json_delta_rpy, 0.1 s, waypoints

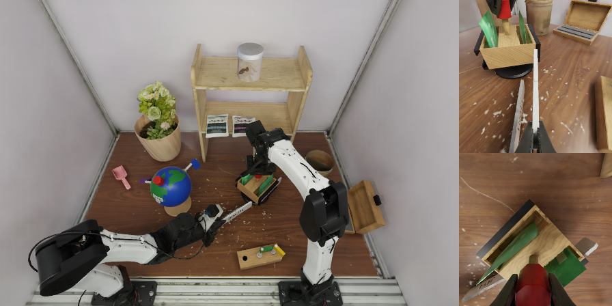R 383 -153 153, 24 0 -97, 3 -100 0, 30. L 211 -14 92, 50 -78 -38, -84 -54 0, 6. Camera -125 -42 883, 64 0 -77, 0 -100 0

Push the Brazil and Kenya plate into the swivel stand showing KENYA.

{"right": {"position": {"x": 0.1, "y": 0.1, "z": -4.0}, "rotation": {"roll": -0.5, "pitch": 1.5, "yaw": 0.2}, "grip": 0.15}, "left": {"position": {"x": 30.0, "y": 30.0, "z": 5.0}, "rotation": {"roll": 0.5, "pitch": 0.1, "yaw": 5.2}, "grip": 0.00}}
